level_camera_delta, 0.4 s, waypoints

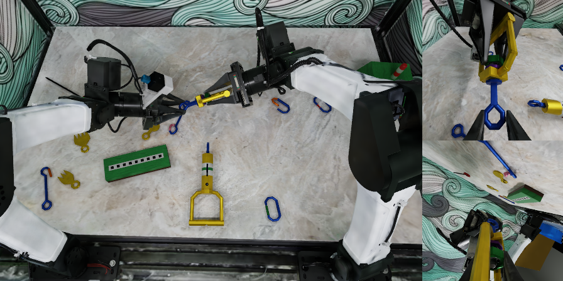R -8 550 372, -93 36 -12, 28 45 -85, 24. L -88 574 361, 92 35 16, 15 4 -99, 24. Camera 698, -2 91 42, 100 2 0

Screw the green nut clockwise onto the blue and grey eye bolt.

R498496503455518494476 L502494504505500498476
